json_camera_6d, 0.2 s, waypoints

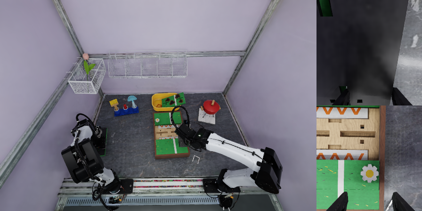R 167 213 801, -3 23 97, 100 -5 4, 55. L -377 276 847, -1 63 78, 99 -13 11, 53. Camera 877, -1 -64 -77
{"right": {"position": [0.167, 0.213, 0.801], "rotation": [-0.062, -0.972, 0.227, 0.998, -0.054, 0.040], "gripper": 0.055}, "left": {"position": [-0.377, 0.276, 0.847], "rotation": [-0.167, -0.767, 0.619, 0.986, -0.126, 0.109], "gripper": 0.053}}

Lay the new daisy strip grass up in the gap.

{"right": {"position": [0.167, 0.213, 0.801], "rotation": [-0.061, -0.972, 0.228, 0.998, -0.054, 0.040], "gripper": 0.055}, "left": {"position": [-0.377, 0.276, 0.847], "rotation": [-0.167, -0.768, 0.619, 0.986, -0.128, 0.107], "gripper": 0.013}}
